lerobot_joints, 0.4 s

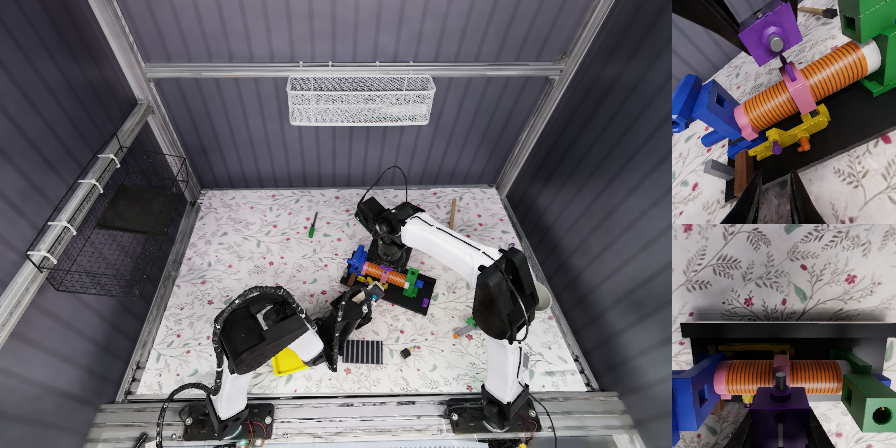R joints 36 114 98 -67 14 59, 356 -93 115, 23 -12 -96, -42 -91 1, 34. L joints -57 111 34 55 -27 18, 301 -19 48, 83 -44 -34, -55 -70 -46, 21. Camera -123 62 872, 63 -1 -78, -2 -100 0
{"right_j1.pos": 35.9, "right_j2.pos": 113.7, "right_j3.pos": 98.0, "right_j4.pos": -66.6, "right_j5.pos": 13.9, "right_j6.pos": 59.5, "right_grip.pos": 35, "left_j1.pos": -57.1, "left_j2.pos": 111.4, "left_j3.pos": 34.0, "left_j4.pos": 54.9, "left_j5.pos": -27.4, "left_j6.pos": 17.7, "left_grip.pos": 22}

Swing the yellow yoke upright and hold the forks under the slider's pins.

{"right_j1.pos": 35.9, "right_j2.pos": 113.7, "right_j3.pos": 98.0, "right_j4.pos": -66.6, "right_j5.pos": 13.9, "right_j6.pos": 59.5, "right_grip.pos": 0, "left_j1.pos": -56.6, "left_j2.pos": 112.3, "left_j3.pos": 35.0, "left_j4.pos": 54.8, "left_j5.pos": -26.9, "left_j6.pos": 17.8, "left_grip.pos": 22}
